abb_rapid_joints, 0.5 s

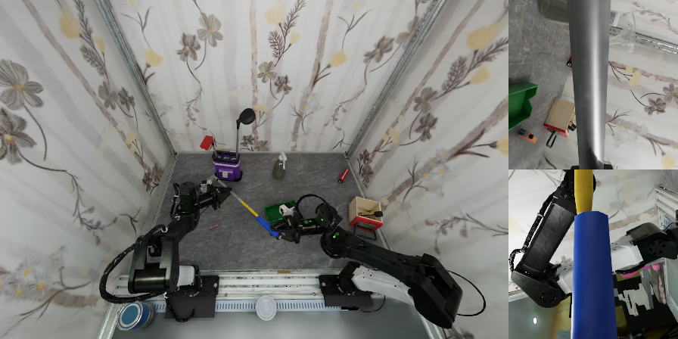R joints 41 61 24 37 -54 104, 136 -6 250, -8 100 -2, -25 -4 -97, 24. L joints 2 80 31 32 58 -90, 336 171 194, 52 -84 -17, 28 -3 96, 11. Camera -112 73 897, 63 -2 -78, -1 -100 1
T_ROB_R: MoveAbsJ [41.0,61.5,23.8,37.1,-54.0,103.6], vmax, fine, tool0;
T_ROB_R: g_MoveTo 24.5;
T_ROB_L: MoveAbsJ [1.6,79.7,31.3,31.6,58.3,-89.7], vmax, fine, tool0;
T_ROB_L: g_MoveTo 11.4;

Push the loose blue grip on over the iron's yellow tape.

T_ROB_R: MoveAbsJ [40.9,62.6,25.7,35.7,-52.7,103.6], vmax, fine, tool0;
T_ROB_R: g_MoveTo 0.0;
T_ROB_L: MoveAbsJ [1.1,79.7,31.4,30.9,60.0,-89.3], vmax, fine, tool0;
T_ROB_L: g_MoveTo 0.0;
